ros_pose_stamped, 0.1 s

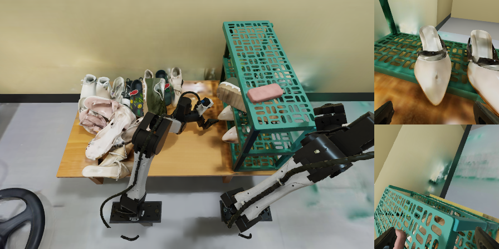R 162 -391 461, 74 -50 -45, -65 -36 -67, 93. L 449 -119 89, 30 -92 -26, -95 -32 2, 92. Camera -149 26 953, 53 -1 -85, -1 -100 1
right_pose: {position: {x: 0.1624, y: -0.3907, z: 0.4609}, orientation: {x: -0.640, y: 0.560, z: -0.521, w: 0.067}}
right_gripper: {position: 0.0932}
left_pose: {position: {x: 0.4486, y: -0.1187, z: 0.0894}, orientation: {x: 0.649, y: -0.458, z: 0.488, w: 0.363}}
left_gripper: {position: 0.0919}

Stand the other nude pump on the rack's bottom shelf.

finished: true
